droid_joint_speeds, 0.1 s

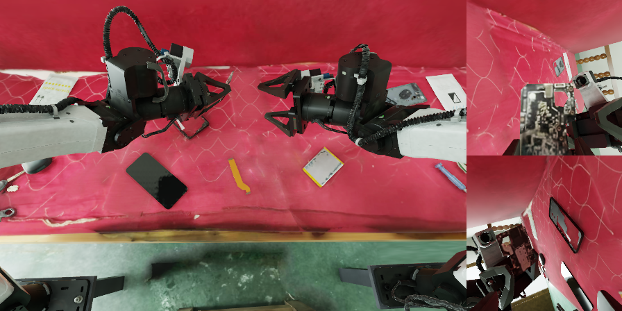R joints 31 102 54 23 -29 84, 375 -84 138, 44 82 -37, -28 -27 -92, 78. L joints -36 114 67 26 28 -59, 397 17 143, 40 -86 -31, -21 -41 89, 42. Camera 63 6 554, 41 -2 -91, -3 -100 1

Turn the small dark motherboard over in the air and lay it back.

[-0.09, -0.41, 0.35, -1.62, 0.33, -0.26, 0.17, -0.25, 0.33, 0.92, -1.21, -0.57, 1.03, 0.66]
